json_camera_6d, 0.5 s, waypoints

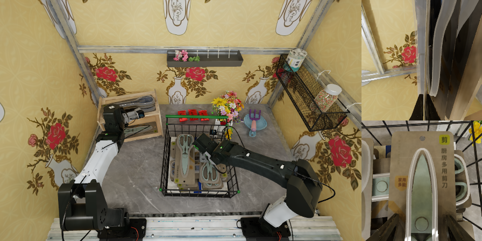R 140 165 849, 4 14 99, 100 7 -5, 62. L -295 -50 837, -23 -51 83, 7 84 53, 3. Camera 884, 0 -64 -77
{"right": {"position": [0.140, 0.165, 0.849], "rotation": [0.078, -0.988, 0.136, 0.996, 0.071, -0.050], "gripper": 0.062}, "left": {"position": [-0.295, -0.050, 0.837], "rotation": [0.970, -0.179, 0.163, 0.066, 0.844, 0.533], "gripper": 0.003}}

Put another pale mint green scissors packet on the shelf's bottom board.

{"right": {"position": [0.140, 0.173, 0.861], "rotation": [0.074, -0.987, 0.142, 0.996, 0.066, -0.061], "gripper": 0.000}, "left": {"position": [-0.300, -0.049, 0.862], "rotation": [0.971, -0.181, 0.158, 0.099, 0.900, 0.425], "gripper": 0.036}}
